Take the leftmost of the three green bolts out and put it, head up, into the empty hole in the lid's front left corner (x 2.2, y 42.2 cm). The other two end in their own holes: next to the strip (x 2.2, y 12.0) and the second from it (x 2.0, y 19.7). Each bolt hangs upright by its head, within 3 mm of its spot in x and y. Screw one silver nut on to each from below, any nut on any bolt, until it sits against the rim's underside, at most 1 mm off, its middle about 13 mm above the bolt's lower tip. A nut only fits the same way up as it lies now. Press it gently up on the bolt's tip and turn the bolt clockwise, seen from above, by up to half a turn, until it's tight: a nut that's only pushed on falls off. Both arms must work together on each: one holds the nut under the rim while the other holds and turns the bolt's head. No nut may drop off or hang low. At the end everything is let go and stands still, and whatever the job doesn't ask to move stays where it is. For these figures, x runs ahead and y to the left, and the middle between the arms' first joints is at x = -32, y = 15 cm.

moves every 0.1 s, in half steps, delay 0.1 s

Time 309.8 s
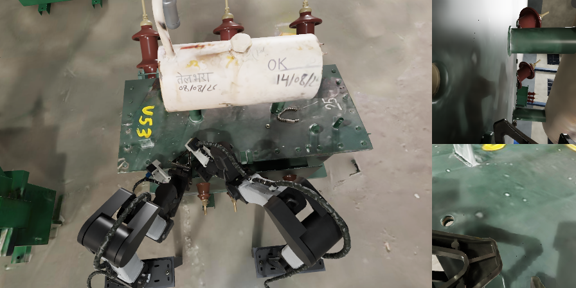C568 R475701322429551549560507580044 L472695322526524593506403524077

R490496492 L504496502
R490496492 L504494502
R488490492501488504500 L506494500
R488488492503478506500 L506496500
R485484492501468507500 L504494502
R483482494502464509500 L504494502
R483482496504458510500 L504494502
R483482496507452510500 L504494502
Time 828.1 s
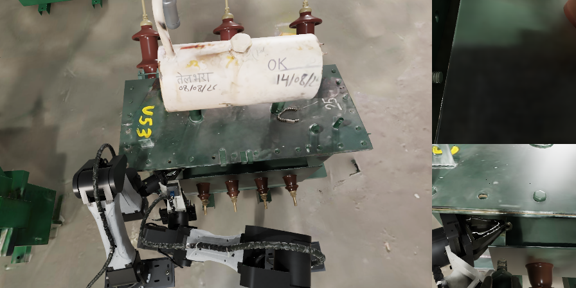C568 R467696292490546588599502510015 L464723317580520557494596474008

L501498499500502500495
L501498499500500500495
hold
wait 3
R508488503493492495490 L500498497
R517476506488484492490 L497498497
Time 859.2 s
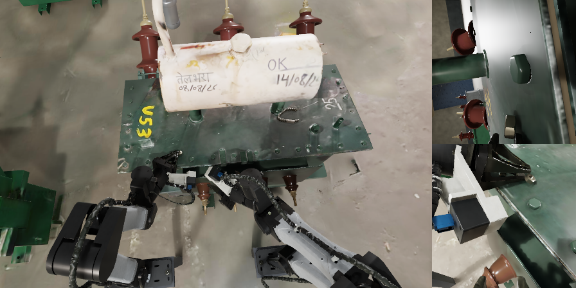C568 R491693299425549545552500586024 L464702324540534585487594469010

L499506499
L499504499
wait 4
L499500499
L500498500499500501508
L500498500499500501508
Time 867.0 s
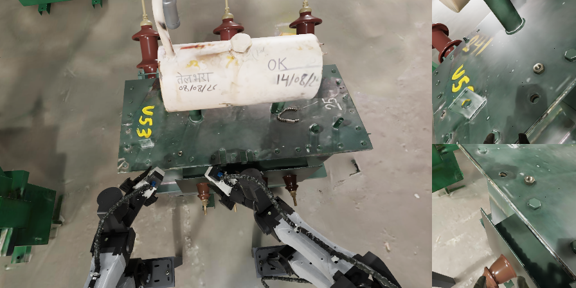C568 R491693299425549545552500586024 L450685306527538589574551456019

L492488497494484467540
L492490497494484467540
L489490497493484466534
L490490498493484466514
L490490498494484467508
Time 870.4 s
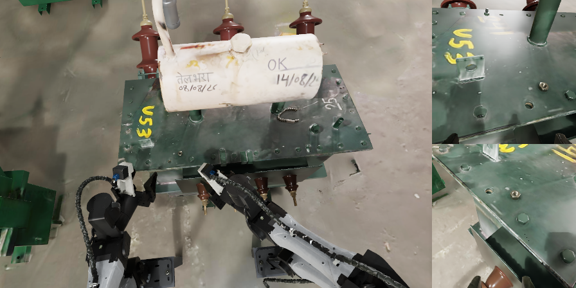C568 R487688301433548557564498577031 L443683304521538590598486483071

L500494503
L500494503
L500494503
L500494503
L500494503
L501496501
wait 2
R491494505501506501500 L497498500498496491500
R485490511501512501500 L494500500495492483500
R479488516504516502500 L493500498494488476500
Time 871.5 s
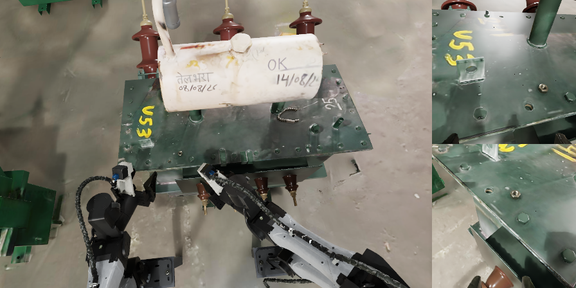C568 R486689301434548558565498576031 L443682304521537591597485484071

R483486523504522502500 L493500498493486471500
R486490526504524502500 L493502498493486469500
R487490528504526502500 L493502498493486469500
R487492528506526503500 L492504497492486467500
R487492528506526503500 L494506497492486467500
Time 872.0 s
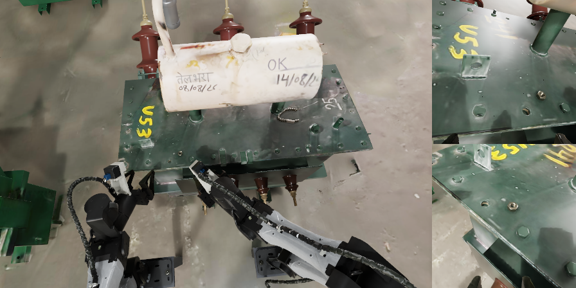C568 R481687303440547565572496570031 L441681305519536591595468493071

R489492529506526503500 L493508495492486467500
R489492529506526503500 L494508497492486467500
R489492529506526503500 L493510495492486467500
R490496528506526503500 L495510494492486467500
R490498528504526502500 L495512494489486467500
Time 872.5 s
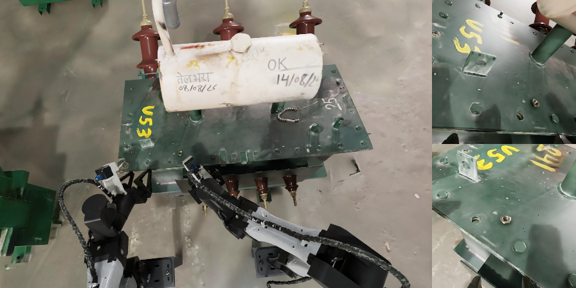C568 R477687307448545573580495560031 L440681305518536592587451502071

R490498528504526502500 L495512494489486467500
R490500528504526502500 L495512494492486467500
R492502527504526502500 L495512494492486467500
R493506525506526500500 L495512494492486467500
R493506525506526500500 L495510494492486467500
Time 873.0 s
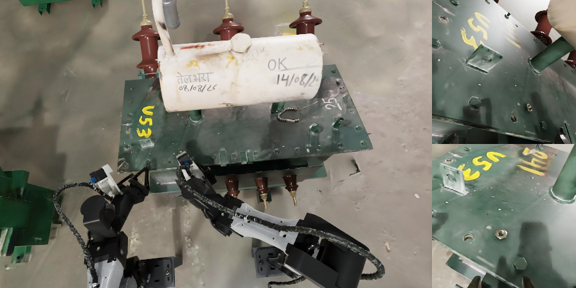C568 R473688311458543580587494549031 L438681305517536592575435512071

R493506525506526500500 L495510494492486467500
R496506525506526500500 L497512494492488467500
R496506525504526502500 L497512494492488467500
R497510524506526500500 L497512494492488467500
R497512524506526500500 L495512494492486467500
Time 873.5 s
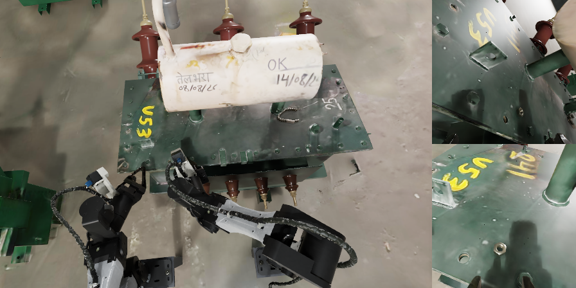C568 R469689315468541586593494537031 L437681305517536592560422520071

R499516523504526499500 L495512494492486467500
R500516521504526499500 L495514494492486467500
R500516521504526499500 L496514496493486469500
R503522519503524497500 L496514496493488469500
R506526516500524494500 L496514496493488471500
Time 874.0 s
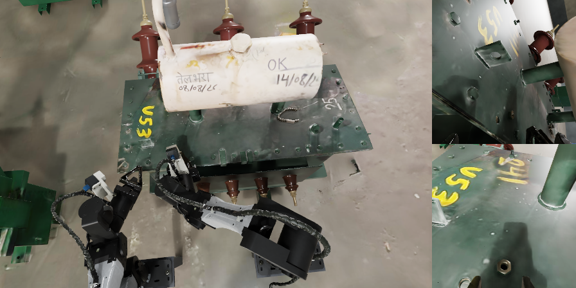C568 R466690319478537590597496525031 L435682304517536592542413526071

R512524510500520492500 L497512497493490477500
R512522508500518492500 L499514496494492478500
R514524509500518492500 L499514496492492480500
R512528510500518492500 L499516496492492480500
R514524506500514492500 L499516496494494484500
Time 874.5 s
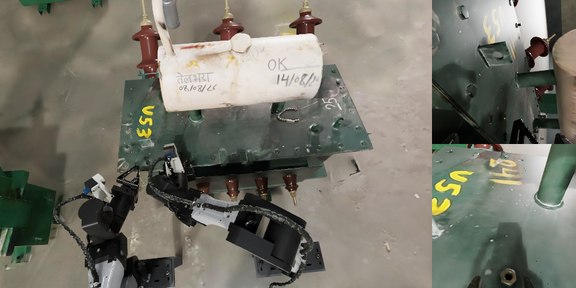C568 R464692321487536593599497516031 L435682304517535592528409530071

R517520501499510490500 L496516496492492480500
R518514499499506490500 L496518496493490477500
R516514499499506490500 L496518496491488473500
R516514499499506490500 L497518494492488470500
R516514499499504490500 L497516494493490477500
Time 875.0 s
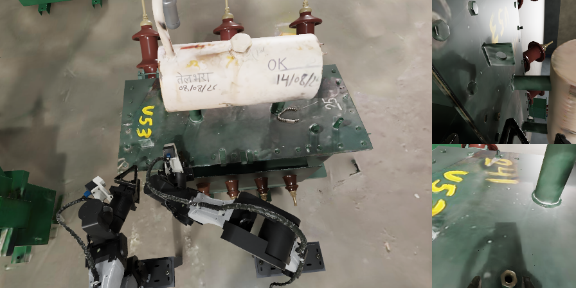C568 R464693322490535593599497512031 L434683304516536592515407533071

R516514499499504490500 L499514496495494486500
R516516499499504490500 L499512496496496493500
R516516499499504490500 L499512496496498496500
R516516499499504490500 L499514496
R516516499499504490500 L499514496
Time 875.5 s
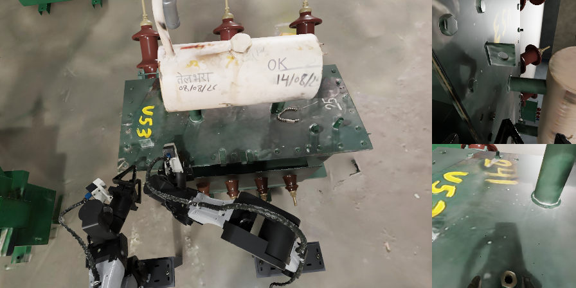C568 R464693322490535593599497512031 L434683304516535592507406535071

R516516499499504490500 L499514496
R514514498498504491500 L499514496
R511512498498502491500 L499514496
R509508498 L499512496
R506506500 L499510496
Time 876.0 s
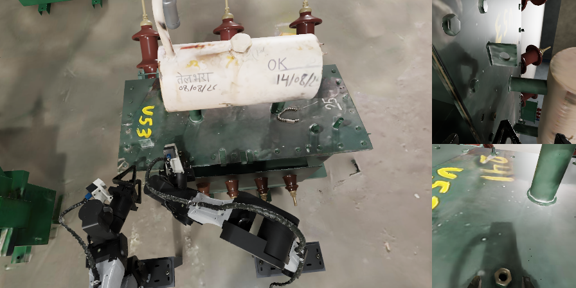C568 R465694322492536593599494511031 L433683304516536592506407535071

R504504499 L500510497
R504504499 L500510497
R503504500 L500510497
R503504500 L500510497
R503504500 L500510497
R503504500 L500510497
R503504500 L500508497
R503502500 L500506497
L500506497
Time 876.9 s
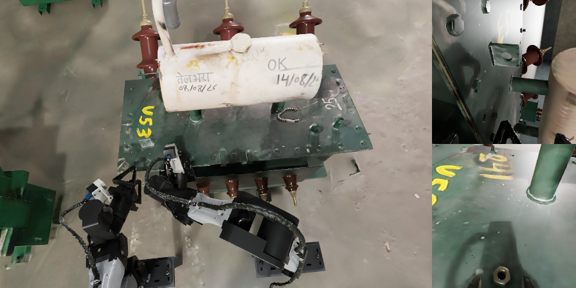C568 R465695322493536593599493511031 L433684304516536592506407536071

L500506497
L500506497
L500506497
L500506497
L500504497
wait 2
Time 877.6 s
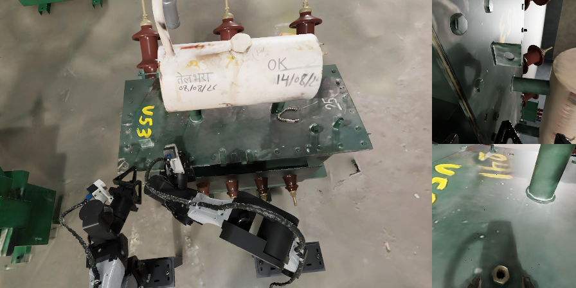C568 R466695322493536593599492511031 L433685304516537592506407536071

hold
R501504504497498500500
R501510507494496500500
R501514507492494500500
R500518508489492499500
R497520508487488501500
R492522510486486502500
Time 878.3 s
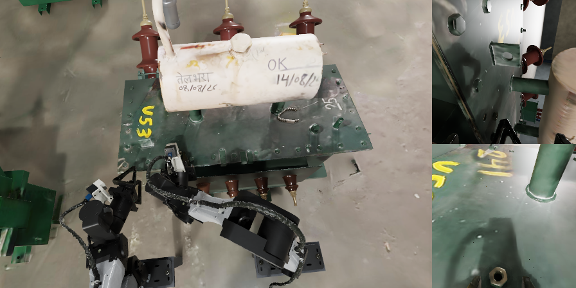C568 R466696323492538592599492511031 L433684304516536592506407536071

R490522509484484504500
R490518507486486502500
R490520504486484502500
R487520501484484504500
R489516499487486504500
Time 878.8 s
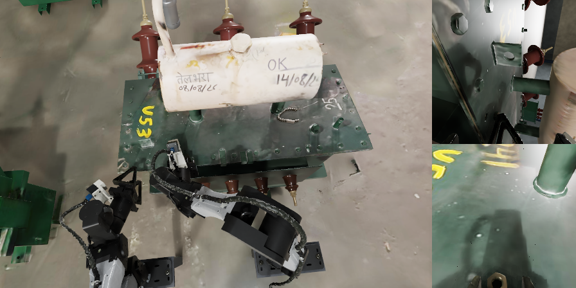C568 R466699325487545589598494517031 L433685304516537592506407536071

R490518498487486504500
R492520497486486502500
R493524495483486502500
R495526494483486502500
R496526493482486501500
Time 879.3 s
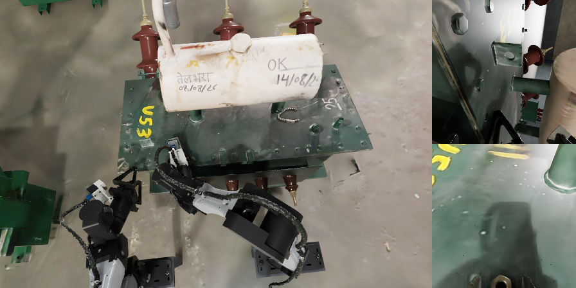C568 R465701326482549585598498522031 L433685304516537592506407536071

R500500500500500500500
R500500500500500500500
hold
hold
R500500494500500500495
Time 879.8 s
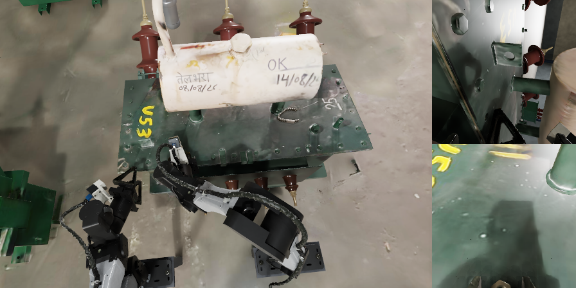C568 R465701327481550585597499522031 L433685304516537592506407536071

R498500489501502499495
R499500490501502499490
R498500491500502500490
R497500494500502500490
R499500496500502503490
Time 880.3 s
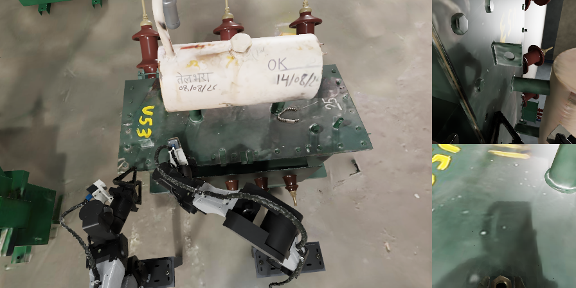C568 R465701326483550585598497522018 L433685304516537592506407536071

R497500497500500503492
R496500496500500503492
R496500496500500503495
R496500496500500503505
R496500496
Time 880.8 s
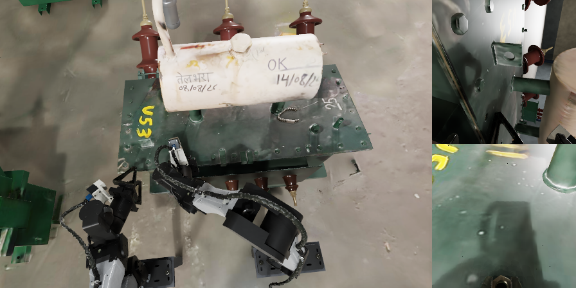C568 R465701326483549585598497521015 L433685304516537592506407536071

R496500496
R496500496
hold
hold
hold
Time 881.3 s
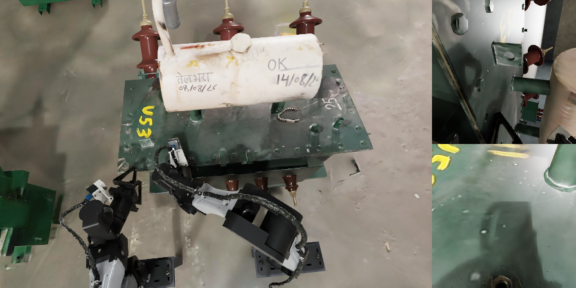C568 R465701325483549585598498521015 L433685304516537592506407536071

hold
R500492500504502499500
R500484500510504499500
R500474500516508499500
R500468503520510498500
R506460497515494502500
R513454491511478506500
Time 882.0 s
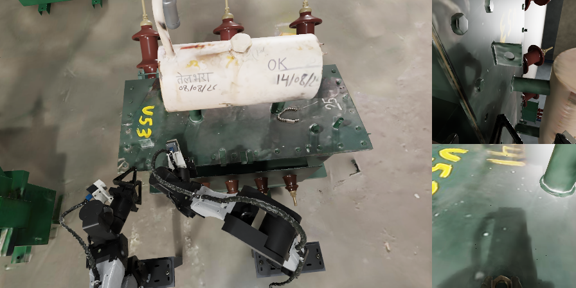C568 R464699324485544588598496518015 L433685304516537592506407536071

R523450484505466509500
R517434480504458516500
R511428482506454522500
R510440475505448520500
R511456468503446519500
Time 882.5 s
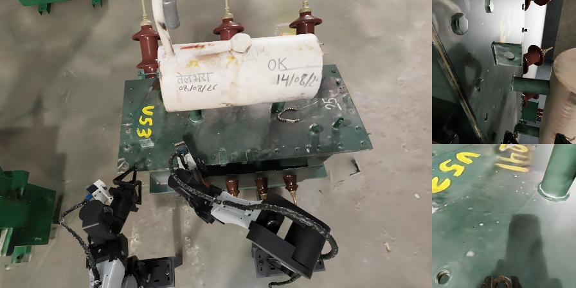C568 R471694320469543585594499535015 L433685304516537592506407536071

R512460465502444517500
R510460464503444519500
R510460461505442520500
R513464458505442520500
R513468455505440520500
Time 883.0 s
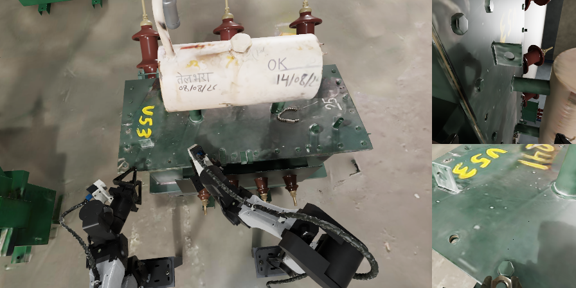C568 R478692316445543572581508558015 L433685304516537592506407536071

R513470455508440520500 L525504501499506499500
R514474452508438520500 L551506502499512499500
R516478453508438520500 L572502505500516497500
R518478451508436520500 L575494508504516496500
R519480453509436522500 L567484512507512496500
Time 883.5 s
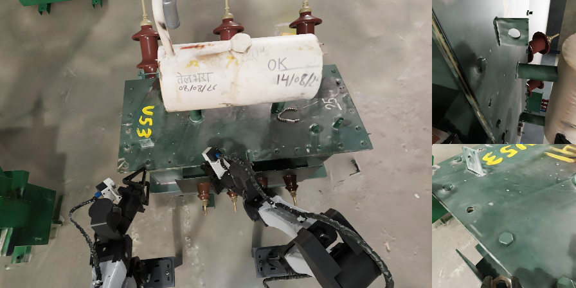C568 R486693312425540553563516576015 L442686303524538589510408537071

R518486451510436520500 L564480514509508495500
R519500453508434520500 L567482514509508495500
R521512454506434519500 L569486516507506493500
R522512461508434520500 L567492517507504493500
R520506471509434522500 L568494519507502493500
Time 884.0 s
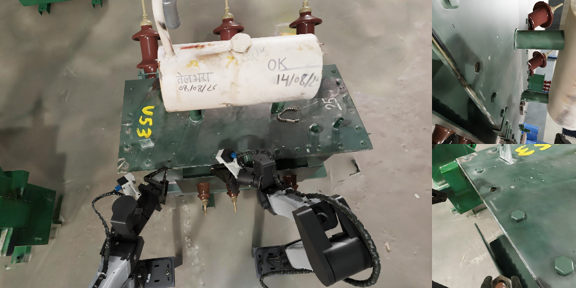C568 R492697309410533529538522590015 L458687304535538586514407535071

R510518475509448519500 L564492520509500492500
R501536469506464516500 L559486520512500489500
R498530462502476514500 L556480522513498488500
R497508470504482513500 L558476525515498489500
R498484480508486512500 L560478527515500489500
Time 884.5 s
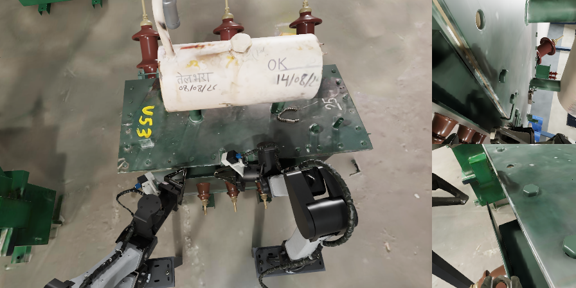C568 R494705308405529512519523595015 L471693305539540583517408536071

R499480484508488512500 L558474531515500487500
R498482486504490510500 L552476534518498487500
R498482486504490510500 L550478531518498487500
R498484486502490509500 L545482529518498487500
R501484486502492509500 L540482529518498487500
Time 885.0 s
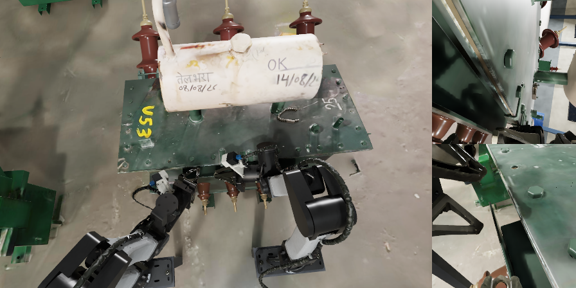C568 R494705308405528511517521596015 L480697307541538582518408534071

R501484486502492509500 L531476526515498487500
R499484484501492510500 L529478523515498487500
R499484484501492510500 L527480518515498487500
R499484484501492510500 L528492515512500489500
R501486483500492508500 L524490511510500491500
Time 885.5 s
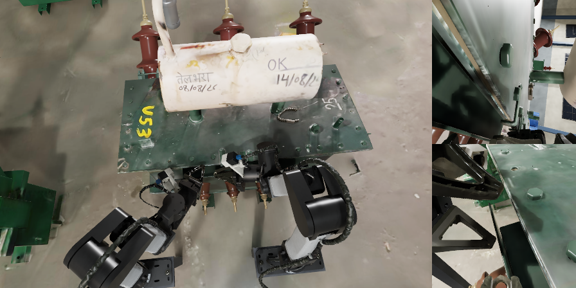C568 R494704308404527511517520597015 L484698309542534584517406529071

R499488482500492508500 L521484514510500491500
R499488482497492508500 L521488514510500491500
R499488482497492508500 L521498511509500492500
R499488482497492508500 L519502509507502493500
R499488482497492508500 L518492508507502493500
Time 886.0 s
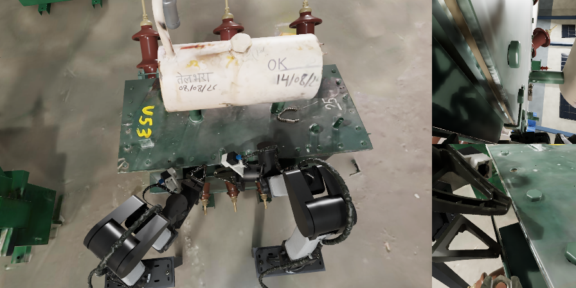C568 R494704308404527511517519597015 L486700310542531585515405527071

R499488482497492508500 L515484508509502492500
R499488482497492508500 L515484508507502493500
R499488482497492508500 L513490505506502495500
R501490483498492507500 L513494505
R502492487498494504500 L511496503
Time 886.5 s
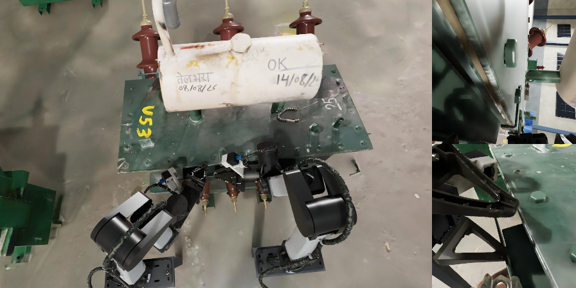C568 R494704307404526509515520597015 L486699311543528586514404524071

R500494492 L511496503
R500496494 L511496503
R500494497 L511496503
R501494499 L511498503
R501494499 L513498502
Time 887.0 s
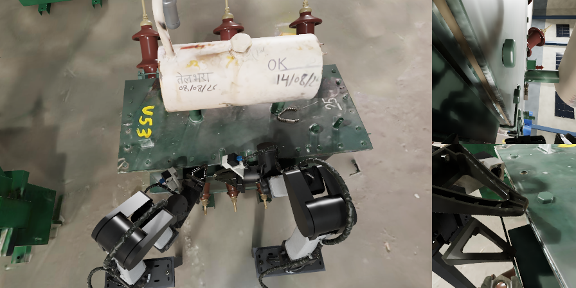C568 R493703306403525507513522597015 L486699311543527586513404524071

R501494499 L511498503
R500494500 L511498503
R500494500 L511498503
R500494500 L513498502
R500494500 L511498503
R500494500 L511498503
R500494500 L511498503
R500494500 L511498503
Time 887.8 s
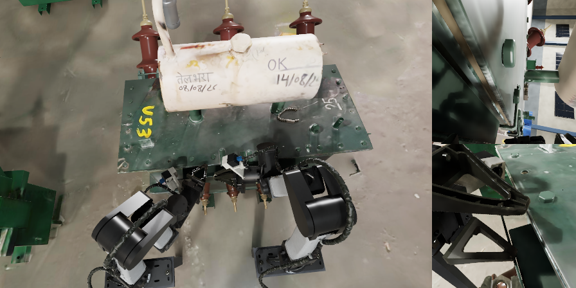C568 R493704305403525507512522597015 L486699311543527586513404524071

R501494501 L513498502
R501494501 L511498503
R501496501 L511498503
R500496503 L511498503
R500496503 L511498503
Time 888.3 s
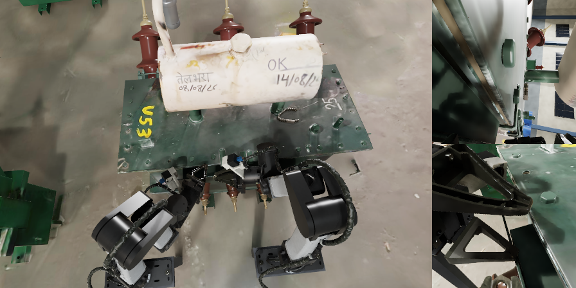C568 R493703305403525506512522597015 L486699311543527586513404524071

R500496503 L511498503
R500496503 L510498502
R500496503 L508498500
R500496503 L506498497
R500496503 L504498499
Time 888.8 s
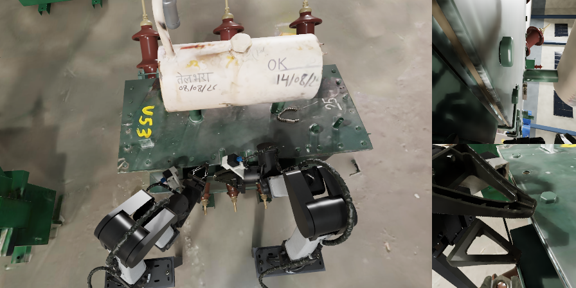C568 R493703305403525506512522597015 L487699312543526586513404523071

R500496503 L504500499
R500498503
hold
hold
hold
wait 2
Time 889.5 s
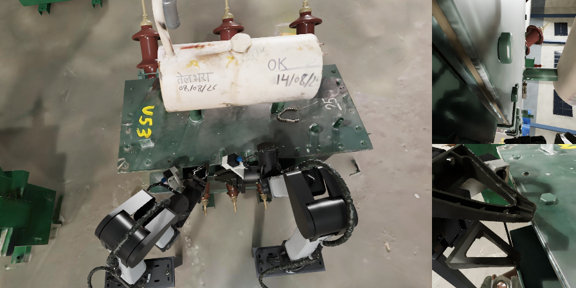C568 R493703305403524506512521597015 L488699311544526586513404523071

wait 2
R483502505502504496500
R468504510503506492500
R468506510502508490500
R470514511502510487500
R477516516502514487500
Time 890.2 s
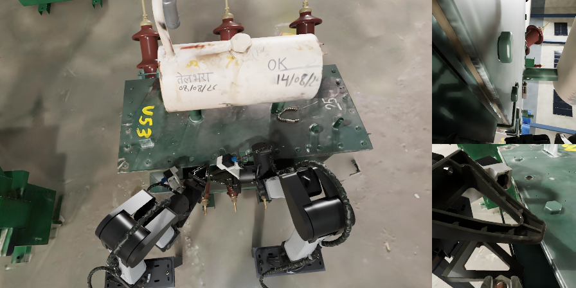C568 R490703305404526507512520597015 L488699311544526586513403523071

R478518515502514485500
R484516512502512487500
R490518512502512487500
R491518514502512487500
R491518511502512487500
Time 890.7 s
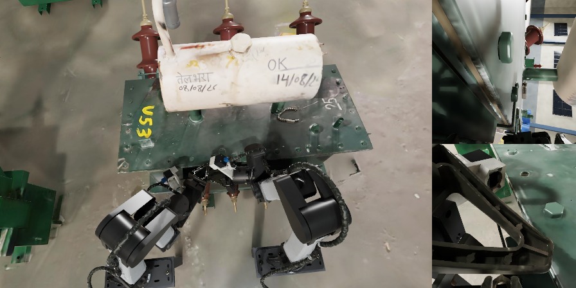C568 R486705306406532511517518597015 L488699311544526586513403523071

R492520510502510487500
R497522508503510486500
R500520508502510487500
R501516507502508490500
R501514504499506493500
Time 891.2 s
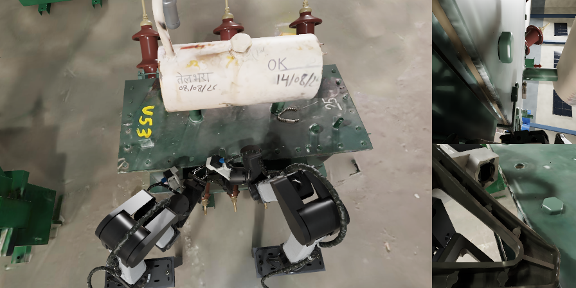C568 R485707307408537514521516596015 L488699311544526586513403523071

R503512503500504494500
R501510501499504496500
R501510501499504496500
R501510501499504496500
R501510501499504496500
R501510501499504496500
R500510500
